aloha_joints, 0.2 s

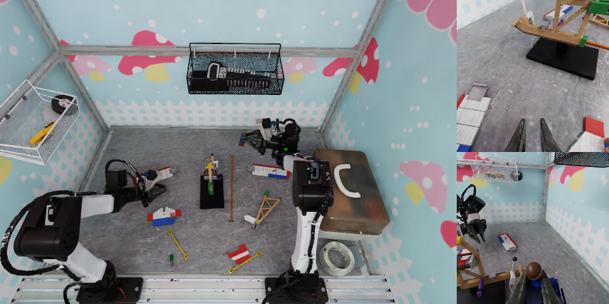R joints -1 126 81 52 -78 4, 502 -145 208, 22 98 2, 98 -22 4, 14. L joints 1 94 35 14 49 39, 344 181 69, 46 -75 -47, -86 -52 -1, 16. Camera -117 -75 883, 63 -1 -78, 0 -100 1
[0.009, 1.636, 0.604, 0.237, 0.864, 0.678, 0.16, -0.011, 2.207, 1.412, 0.904, -1.364, 0.068, 0.14]

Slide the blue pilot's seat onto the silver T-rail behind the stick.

[0.009, 1.636, 0.604, 0.237, 0.864, 0.678, 0.17, -0.002, 2.263, 1.383, 0.723, -1.484, -0.244, 0.00]
